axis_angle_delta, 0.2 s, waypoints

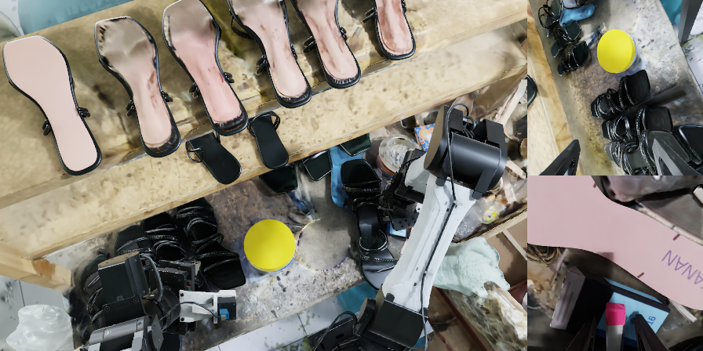R 198 -439 32, -7 -20 -98, -98 21 2, 38. L 208 73 289, 28 -49 -82, -79 37 -49, 68. Camera 60 4 1056, 35 -16 -92, -41 -91 0

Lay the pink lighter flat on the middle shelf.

right position: -0.1 -0.4 0.1; rotation: -0.85 0.17 -0.51 1.0; gripper: 3.1
left gripper: 6.9
